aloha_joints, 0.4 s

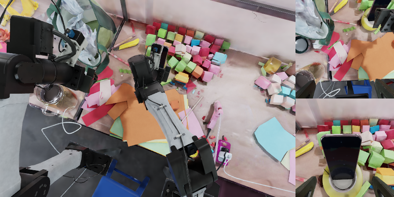R joints 43 121 92 -12 35 27, 474 78 147, 84 -1 -55, -1 -100 1, 92. L joints 12 78 97 -85 7 12, 275 266 304, 42 -3 -91, -4 -100 2, 92. Camera 144 1 768, 26 9 -96, 34 -94 0
[0.207, 1.368, 1.689, -1.477, 0.119, 0.214, 1.00, 0.750, 2.115, 1.601, -0.217, 0.617, 0.466, 1.00]

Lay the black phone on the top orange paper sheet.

[0.207, 1.368, 1.689, -1.477, 0.119, 0.214, 1.00, 0.714, 2.199, 1.675, -0.174, 0.555, 0.421, 1.00]
